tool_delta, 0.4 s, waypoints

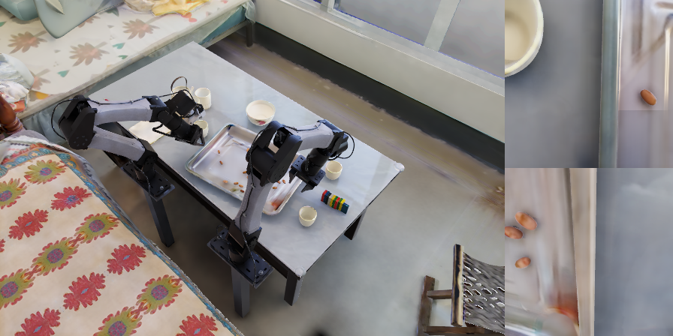R 151 1026 785, -32 95 3, 80 29 -53, 46. L -202 1038 993, 41 88 23, 82 -25 -51, 46. Camera 1106, 0 77 64, 100 0 0

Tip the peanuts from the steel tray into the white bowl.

R513501547499505500498 L513507545498505500498
